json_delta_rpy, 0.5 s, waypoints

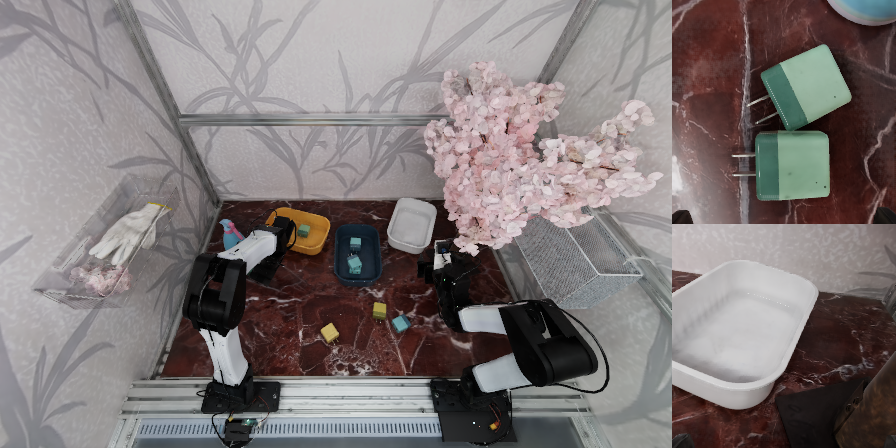R 378 -278 118, 95 -11 -28, -6 -98 20, 93. L 359 293 65, 15 39 -91, 95 -31 2, 87. Camera -113 56 879, 64 0 -77, 0 -100 0

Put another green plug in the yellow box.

{"right": {"position": {"x": 0.0, "y": 0.0, "z": 0.1}}, "left": {"position": {"x": 4.9, "y": 18.4, "z": -44.8}, "rotation": {"roll": 1.0, "pitch": 1.2, "yaw": 0.7}}}
